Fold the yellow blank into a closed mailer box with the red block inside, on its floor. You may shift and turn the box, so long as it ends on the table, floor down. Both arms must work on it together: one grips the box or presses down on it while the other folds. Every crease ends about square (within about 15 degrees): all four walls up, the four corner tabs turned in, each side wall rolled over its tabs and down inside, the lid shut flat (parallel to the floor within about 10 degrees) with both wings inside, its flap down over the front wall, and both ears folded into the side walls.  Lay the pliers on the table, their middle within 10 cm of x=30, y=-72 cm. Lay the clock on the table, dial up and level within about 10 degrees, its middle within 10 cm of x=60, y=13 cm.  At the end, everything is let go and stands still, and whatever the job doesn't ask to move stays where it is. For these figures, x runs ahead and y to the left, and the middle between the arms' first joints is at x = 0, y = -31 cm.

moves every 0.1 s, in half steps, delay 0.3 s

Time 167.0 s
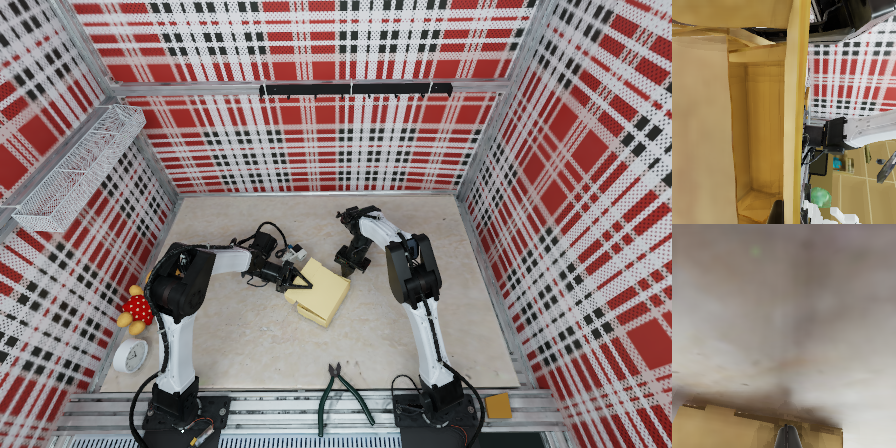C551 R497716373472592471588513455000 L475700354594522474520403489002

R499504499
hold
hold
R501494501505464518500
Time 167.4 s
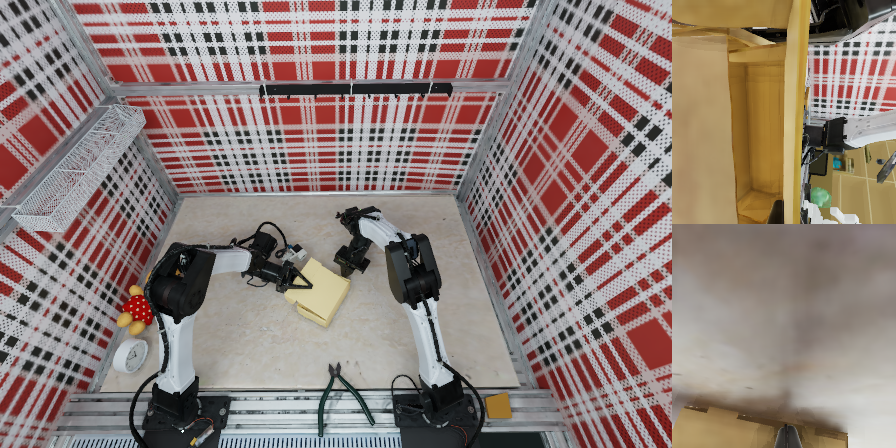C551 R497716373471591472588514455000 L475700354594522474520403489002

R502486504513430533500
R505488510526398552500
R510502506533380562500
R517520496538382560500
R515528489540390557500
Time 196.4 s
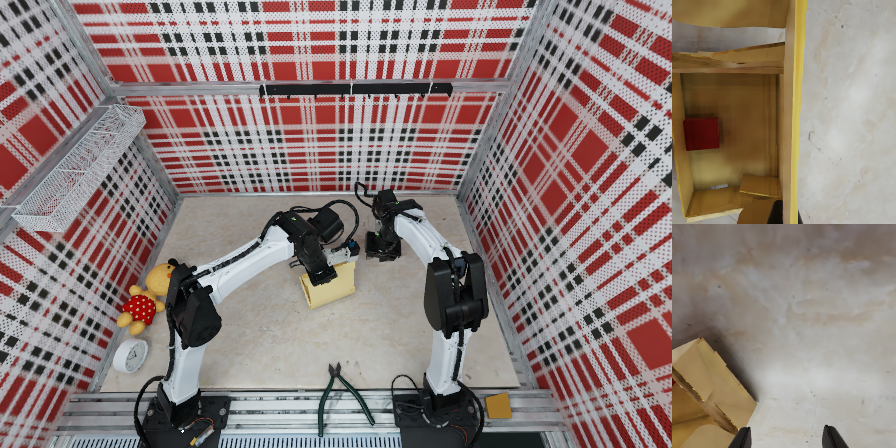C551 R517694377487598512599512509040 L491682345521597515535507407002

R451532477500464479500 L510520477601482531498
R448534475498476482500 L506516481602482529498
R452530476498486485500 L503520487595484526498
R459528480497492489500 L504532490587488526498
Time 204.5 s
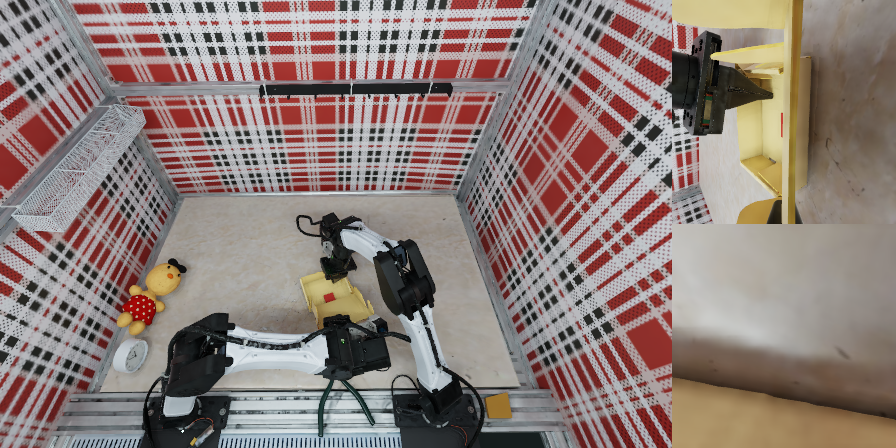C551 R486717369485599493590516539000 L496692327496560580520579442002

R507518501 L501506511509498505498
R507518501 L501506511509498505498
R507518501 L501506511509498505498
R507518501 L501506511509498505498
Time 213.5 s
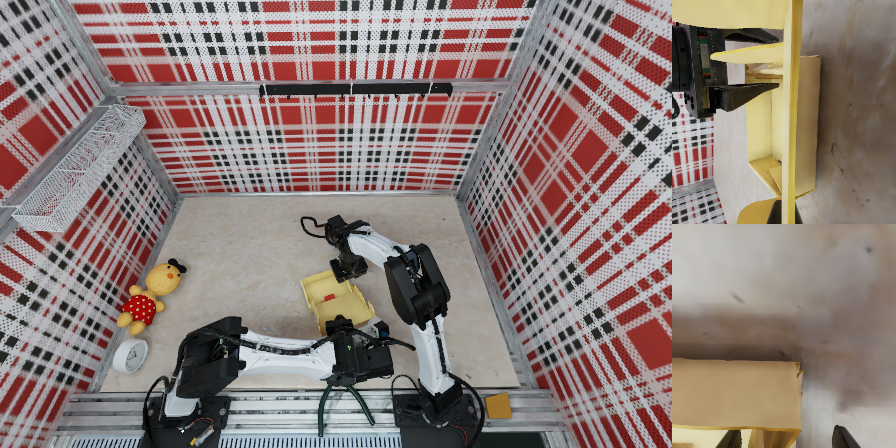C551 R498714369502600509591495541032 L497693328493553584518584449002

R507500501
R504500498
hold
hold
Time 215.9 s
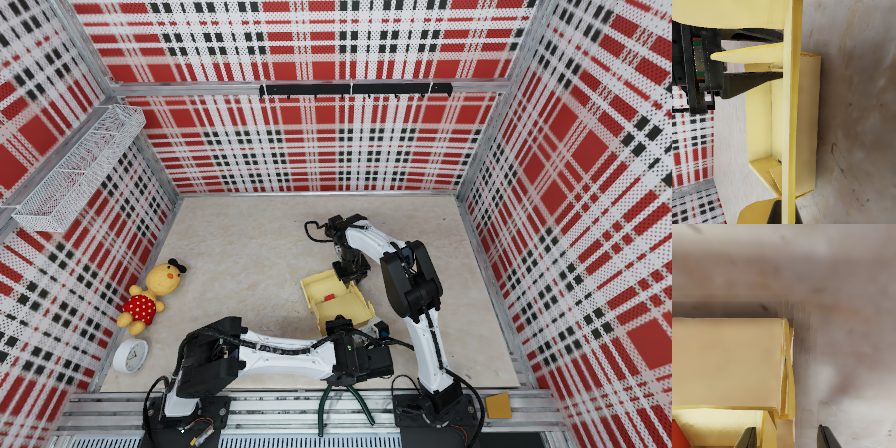C551 R502715364509599491592496540034 L497693328493553584518584449002

hold
hold
hold
R501502501501500501473
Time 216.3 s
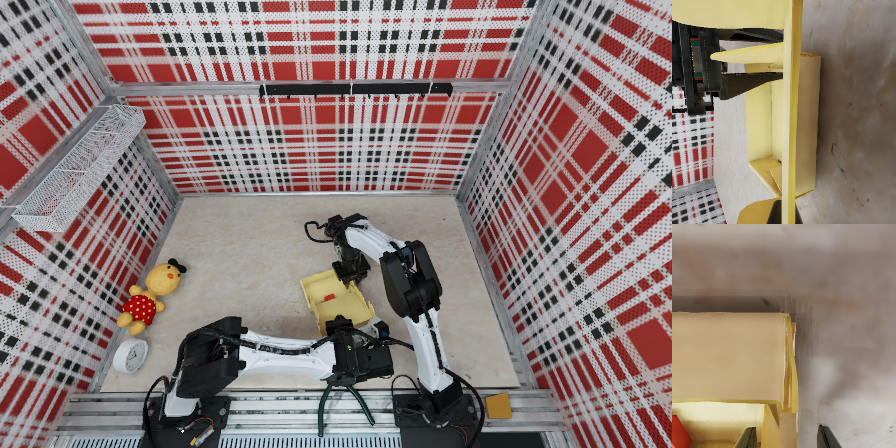C551 R502715363509599490592496540034 L497693328493553584518584449002

R503502503501500501473
R503502503501500501487
R501504501
hold
hold
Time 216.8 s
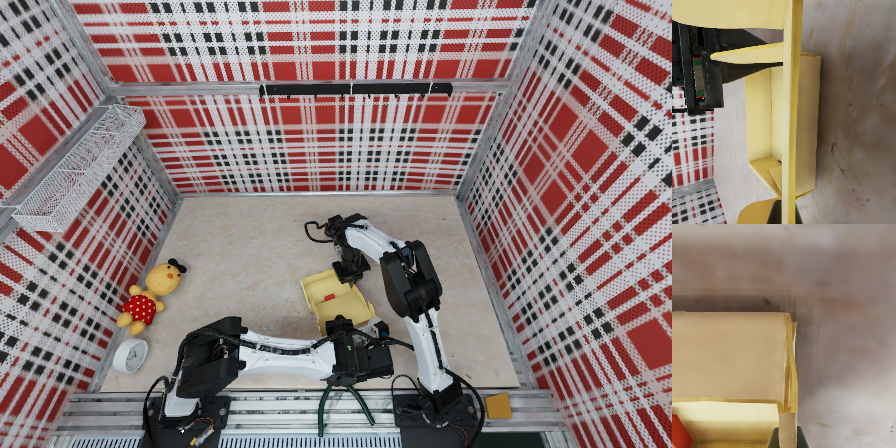C551 R502715363509599490592496540006 L497693328493553584518584449002

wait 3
L501498499503500500498
L502498494506498500498
L504502490506500502498
L506504487509500502498
L505504488506500502498
L505502491
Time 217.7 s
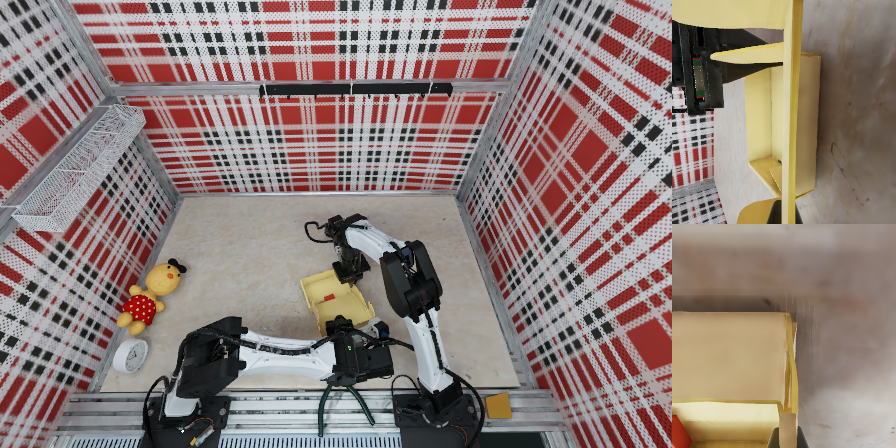C551 R502715363508599489592496540006 L497694327492553585518584449002

L502500494
L502500494
L502500494
L502500494
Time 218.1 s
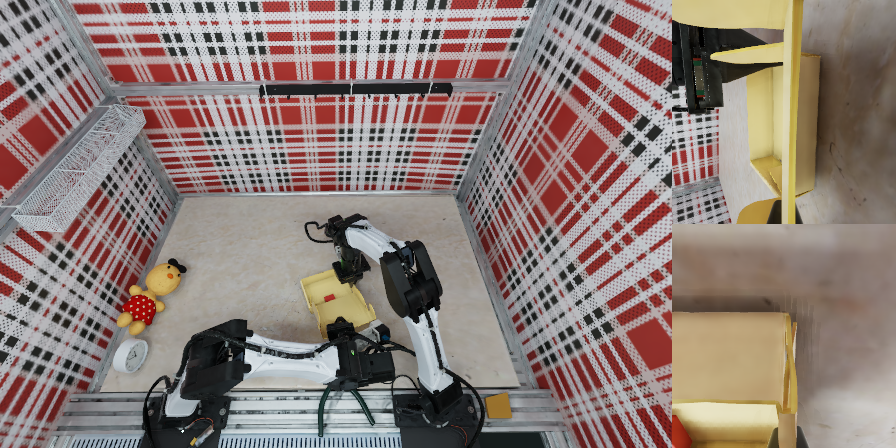C551 R502715363508599489592496540006 L498694327492551586517586451002

L501500496
hold
hold
hold
hold
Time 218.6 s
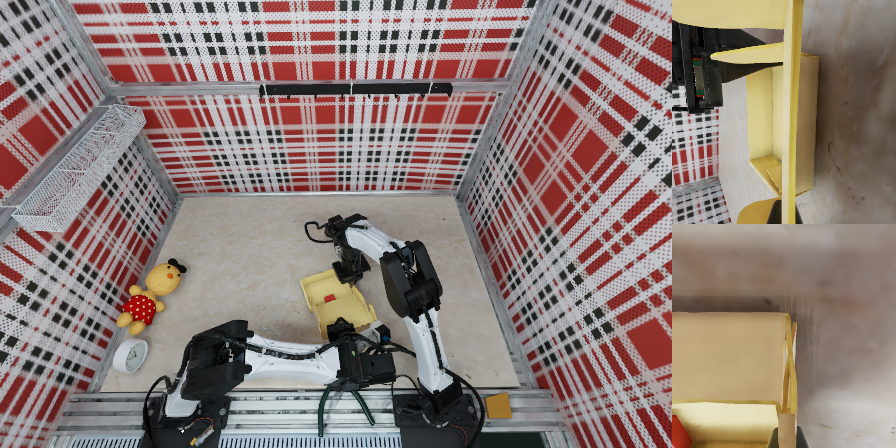C551 R502715363508599489592496540006 L498694326492551586517586451002

R501498501500500500518
R501496501501500501518
R500478503504500501511
R499460504506500502500 L498500506
R486422506509504511500 L498500506
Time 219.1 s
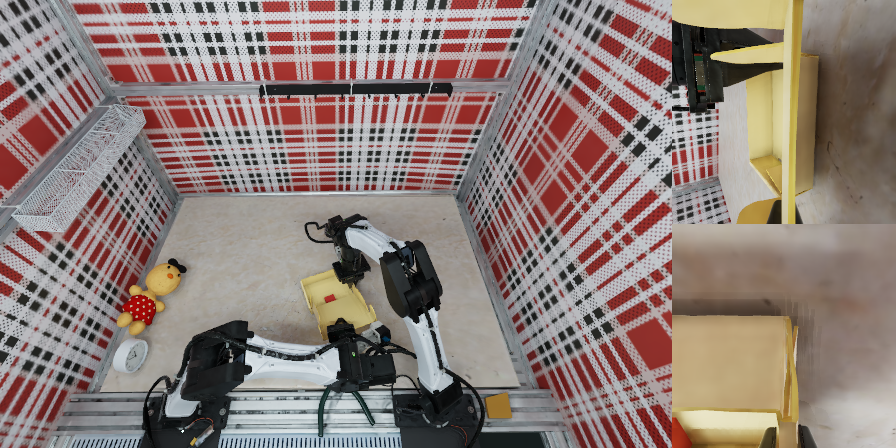C551 R502715363508599489592496540023 L498694325492550586517586451002

R472384507512508519500 L498500506
R423398490498522541500
R381432469484534560500
R369486448472534561500
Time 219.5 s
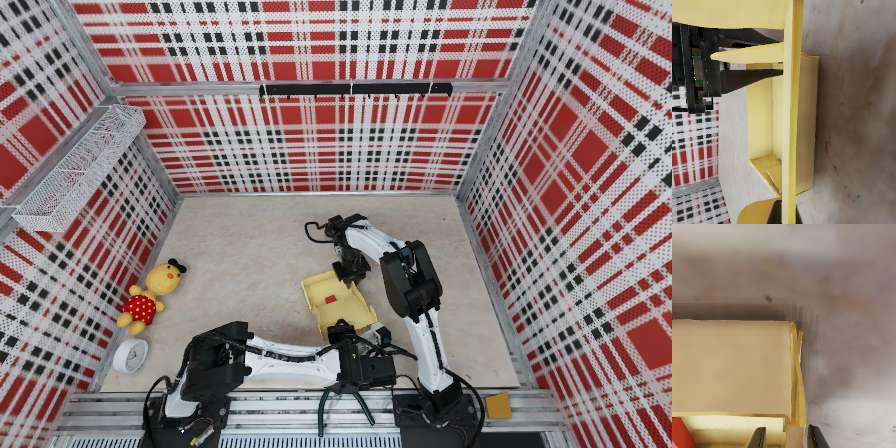C551 R500709364504600491593500538024 L498694325492550586517586451002

R369520442471530557500
R398538449482518538500
R427546465494510522500
R445530481501506511500
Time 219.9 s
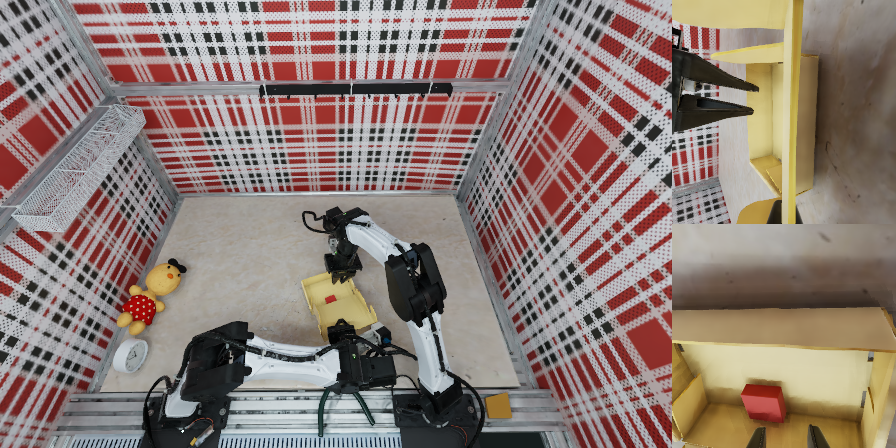C551 R486707358480596482594524523024 L498694325492550586517586451002

R454512489502504507500
R458506487
R462506482500498503500
R475506486
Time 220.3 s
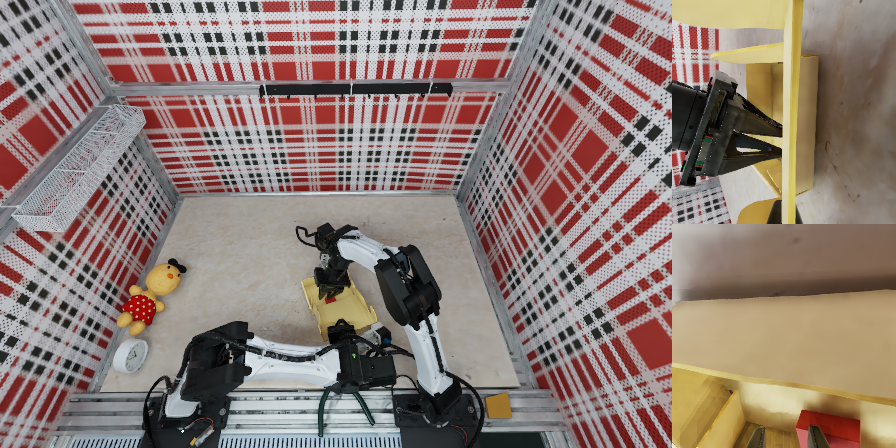C551 R479712353473594479594530517024 L498694325492551586517586451002

R487504494
R493504499
R494504500
R494504500
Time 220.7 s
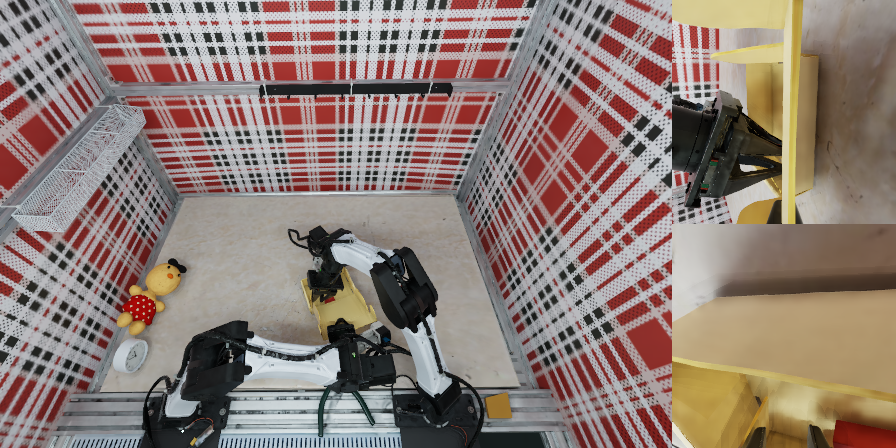C551 R474713351473594479593531519024 L498694326492550586516586451002

R494502500
R494500500
R496496502
R496496502
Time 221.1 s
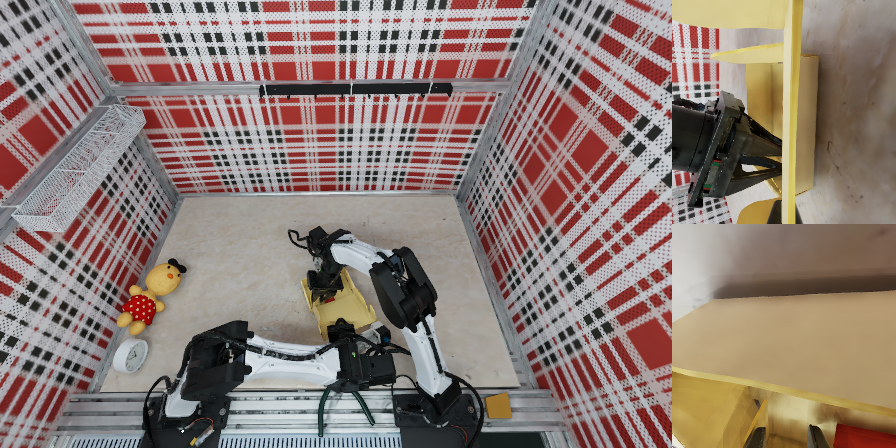C551 R474714351473594479593531518024 L498694326492550586516586451002

R496496502
R496496502
R496496502
R496496502
R497496503
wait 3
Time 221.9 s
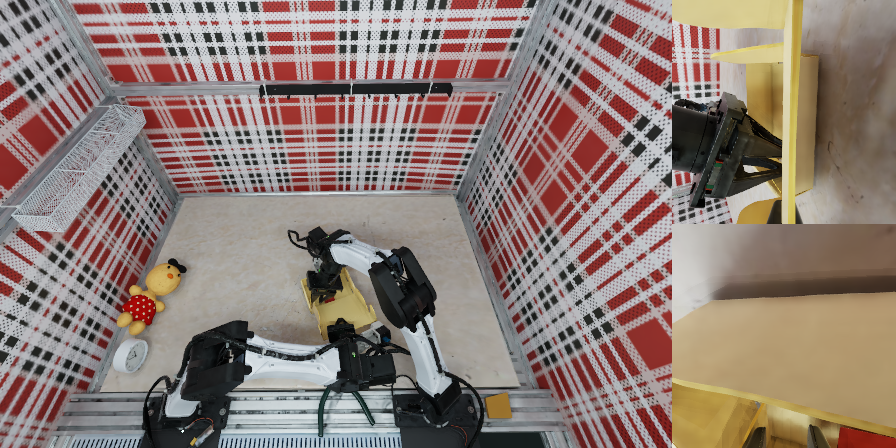C551 R474713351472594479593532518024 L498694326492550586516586451002

hold
R499500499
R496500496
R496500496
R496500496
hold
R499498499
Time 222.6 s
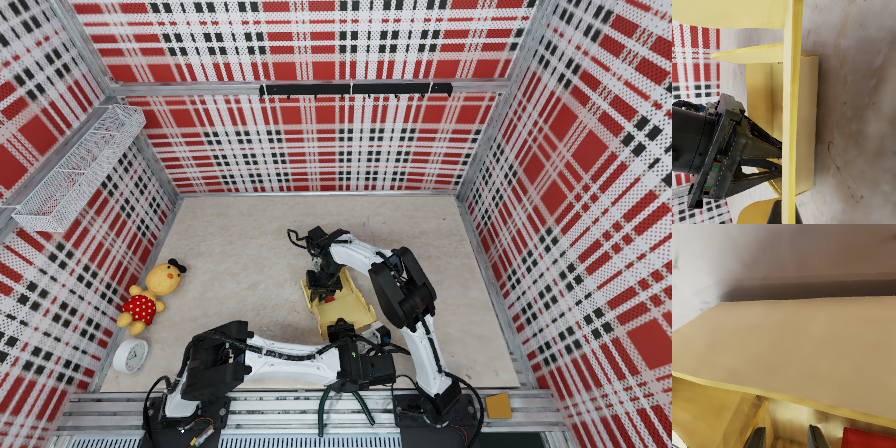C551 R473713351472594479593532518024 L498694326492550586516586451002

R510484504501498501500
R520470507503496503500
R541440520504496501500
R560410529507494501500
R591394551518494500500
R615392560528494501500
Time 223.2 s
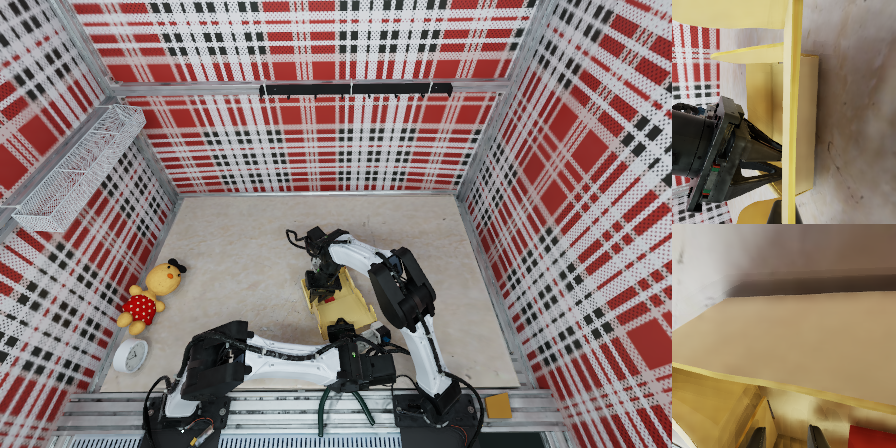C551 R474711352472594478593532520024 L498694326492550586517586451002

R625400555534494501500
R623412551535494499500
R598444534525496496500
R576472520515498495500
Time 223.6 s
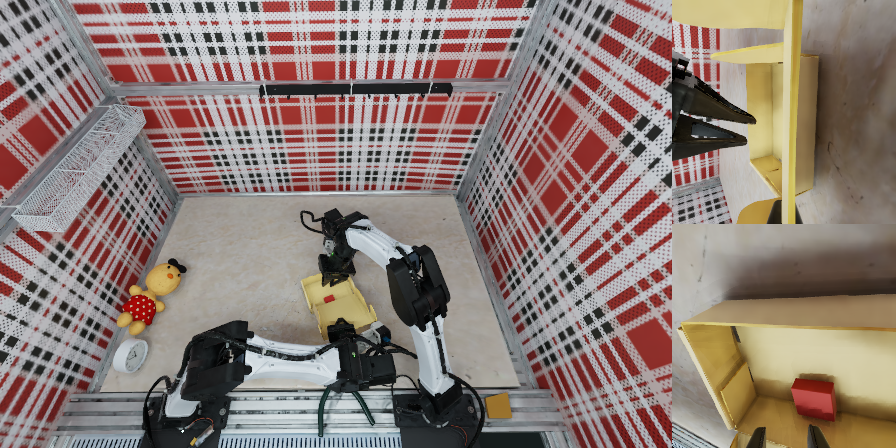C551 R487698362469594488592533521024 L498694326492550586517586451002

R547492504507496493500
R529498494502496494500
R519496490502496494500
R516496491502496494500
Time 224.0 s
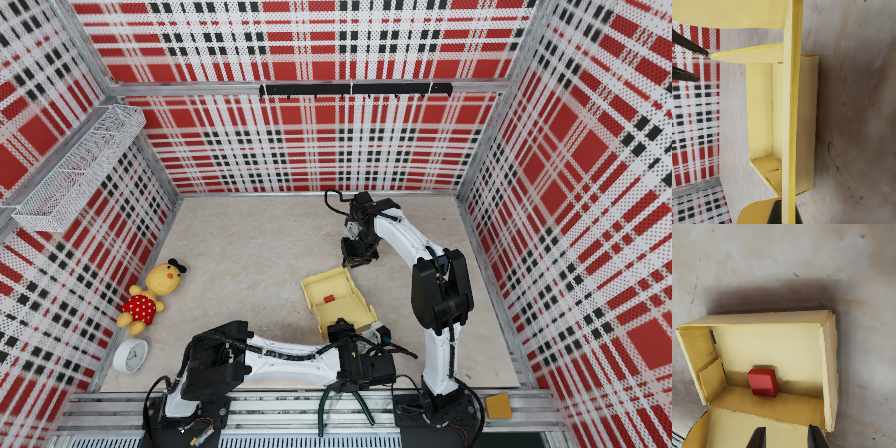C551 R499691369468595499592531523024 L498694326492550586517586451002

R516496491502498494500
R516494491
R515494492
R510490495
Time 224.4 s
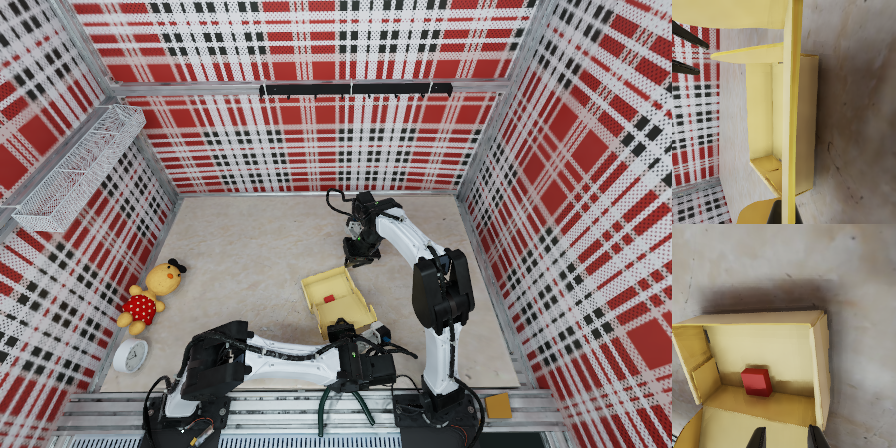C551 R500691369469595499592530524024 L498694326492550586517586451002

R504490498
R501494499
hold
hold
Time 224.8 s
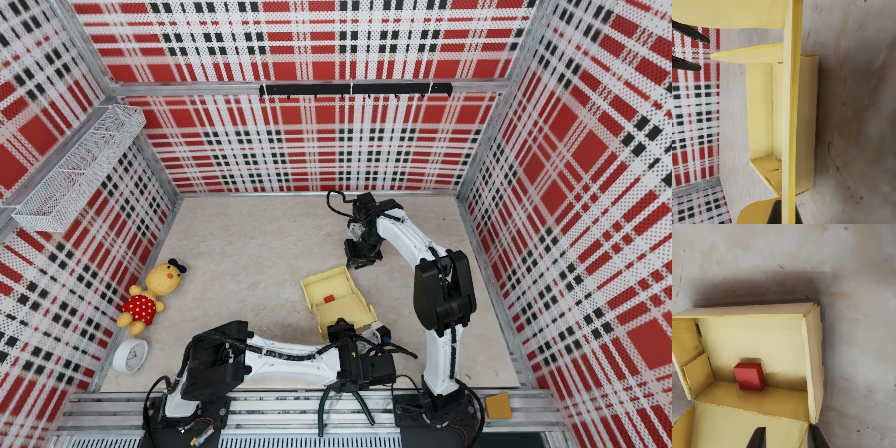C551 R501690368471596499593528525024 L498694326492550586517586451002

hold
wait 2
R541494515500504494476 L501494499496502496498
R581488526498506487476 L503490497491502495498
R623482542499524480492 L504484496475504489498
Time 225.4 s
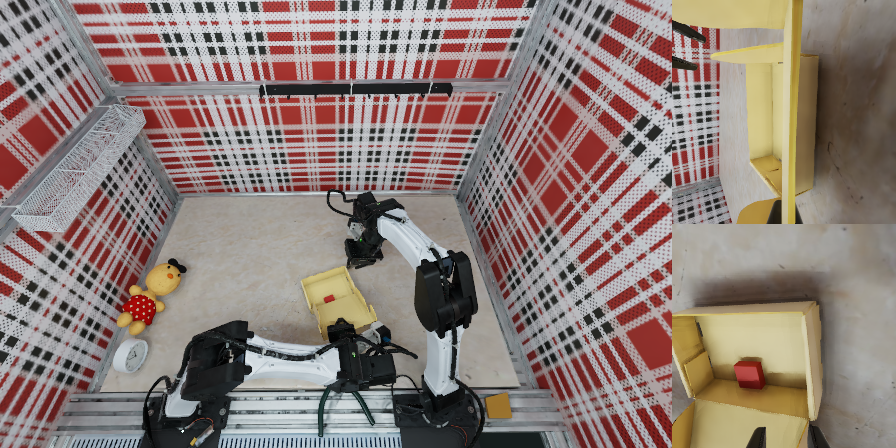C551 R501690367471596499593528525024 L498694326492550586517586451002

R643480553500538473500 L504476496459506485498
R623494537496540475500 L500464503436508478498
R595504520493536481500 L496456507420510472498
R553510510492524488500 L491460516405510469498
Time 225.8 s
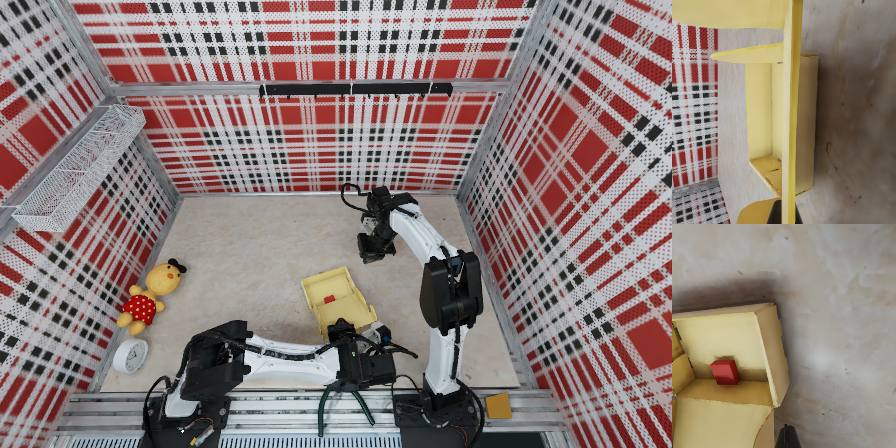C551 R517687374478597503596522515000 L498693326493555584518583447002

R524510506494514495500 L487468518398512468498
R507510504496508496500 L487474521396512464498
R502510507496504499500 L487476515397514462498
R500508506 L489474509416512465498
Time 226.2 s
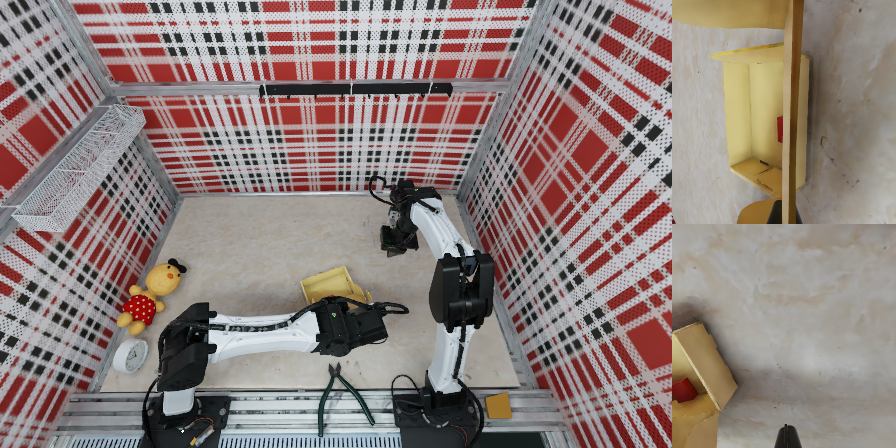C551 R530687376485599504599515501000 L495686333502582557531554422002

R500508506 L493478507433510473498
R499510507 L503492497455502481498
R500510506 L507498493470492489498
R500508503 L506498490481472491498
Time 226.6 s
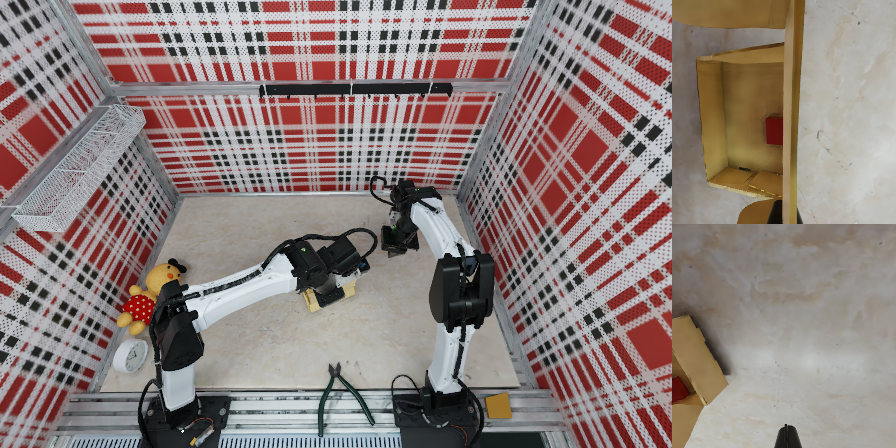C551 R530687376485599504599515500000 L490679344517595524541516410002

L505494497488450492498
L504496501492432491498
L502498507494420492498
L506500508497422492498
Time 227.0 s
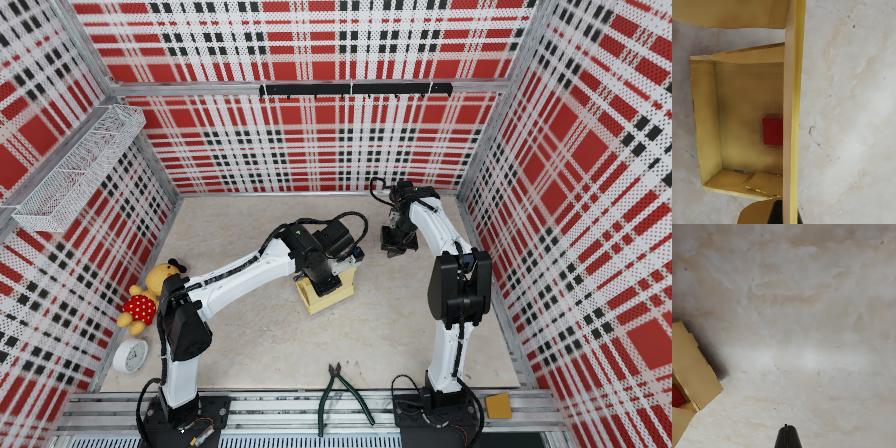C551 R530689377486599502599514499000 L489678345517597517555505417002

L509502511498426493498
R485498502502506504500 L512504508498444493498
R469498505502512507500 L513506503497462492498
R459498504502512507500 L504518498494480492498
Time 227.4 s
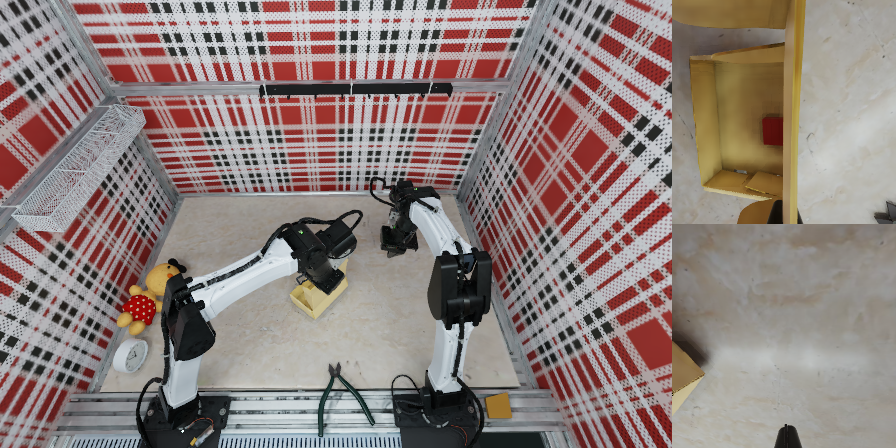C551 R530688377486599502599514499000 L489678346512597522579504439002

R449500500502510510500 L497528497490492491498
R459500501502506510500 L497526497490498491498
R475500501502504507500 L501512496492502491498
R487500499500504506500 L506496500495502490498
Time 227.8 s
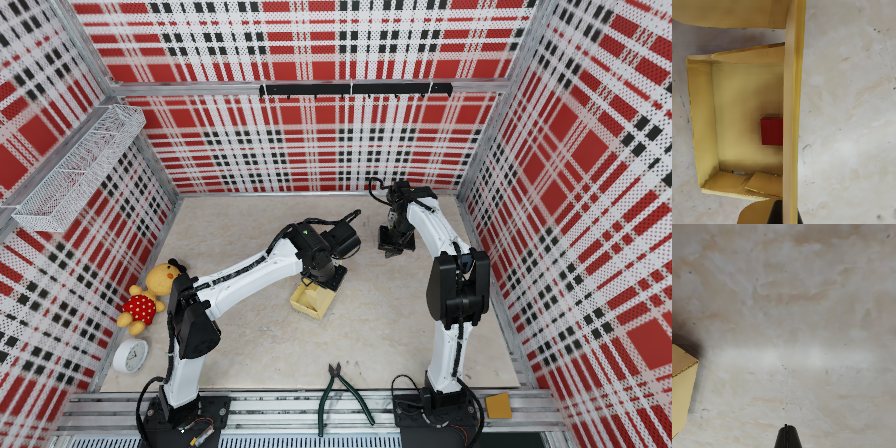C551 R526688377485599502599515495000 L489680347510597523588503452002

R490500499 L507496498495502490498
R490500499 L507496498497502492498
R490500499 L507496498497502492498
R491502498 L506496500497502492498
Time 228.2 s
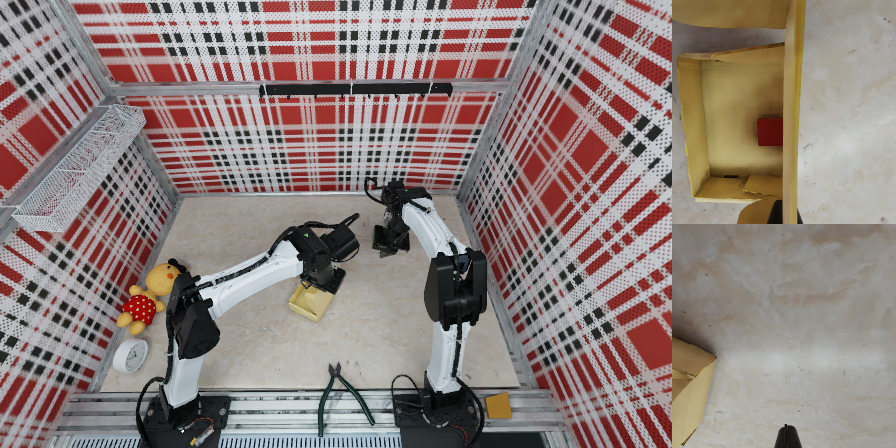C551 R524688377484599503598516492000 L489682347510597521588502453002

R494502498 L506496500498502493498
R497500497 L505496497
L505496497
L503496497
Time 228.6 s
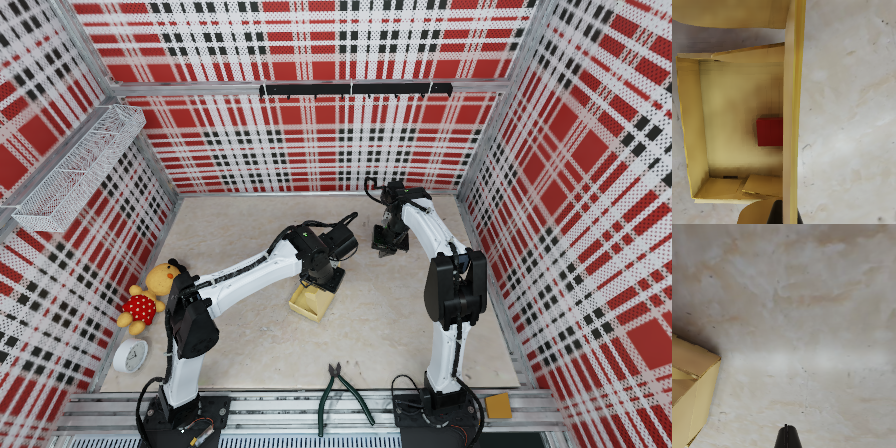C551 R523689377483598503598518492000 L489682347512597520588499453002

L503496497
L501496499
L501496499
L499496499
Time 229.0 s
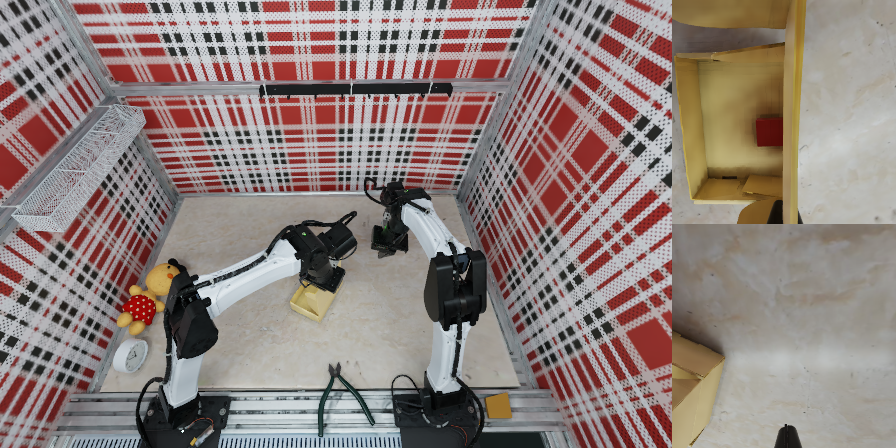C551 R523689377482598503598518492000 L489682347513597520588498452002

L497496497
L497496497
L496496499
L497498500
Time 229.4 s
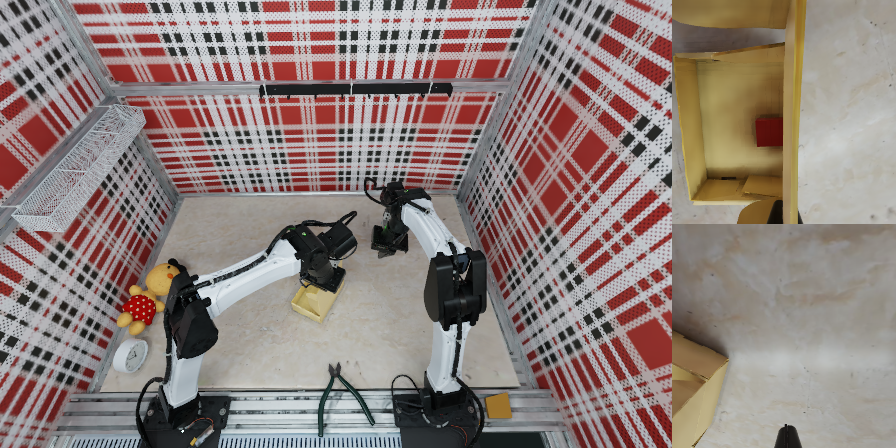C551 R523688377482598503598518492000 L490682347515597519588496452002

L496498502
hold
hold
hold
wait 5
